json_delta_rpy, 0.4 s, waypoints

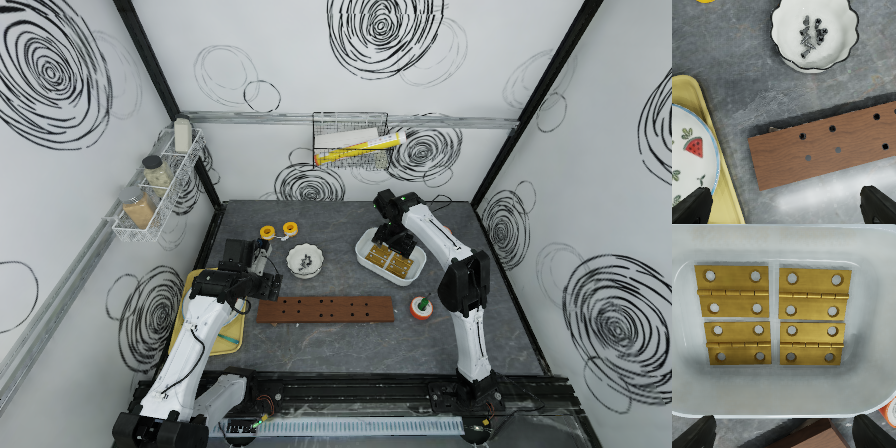R 407 -132 129, 10 -7 -99, -54 -84 0, 83. L 249 262 200, 49 -12 -86, -22 -98 1, 89. Camera -122 74 900, 64 -2 -77, 0 -100 2

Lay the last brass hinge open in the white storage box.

{"right": {"position": {"x": -7.2, "y": 19.1, "z": 32.9}, "rotation": {"roll": -1.7, "pitch": -1.8, "yaw": -0.6}, "grip": 0.91}, "left": {"position": {"x": -0.1, "y": 0.0, "z": -0.1}, "grip": 1.00}}
